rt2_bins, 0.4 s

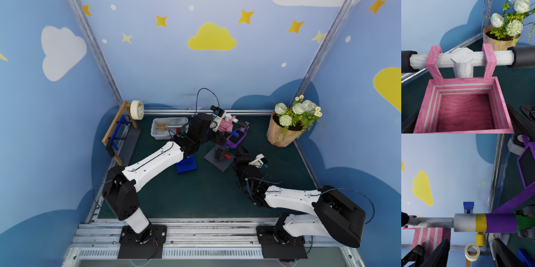R 315 -128 222, 100 5 0, 0 0 -100, 50. L 375 -38 306, 70 -60 -39, -65 -76 -1, 93. Camera -142 54 870, 65 0 -76, 0 -100 0

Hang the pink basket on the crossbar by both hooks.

0 128 128 128 128 128 128 119 118 137 133 128 128 128 0
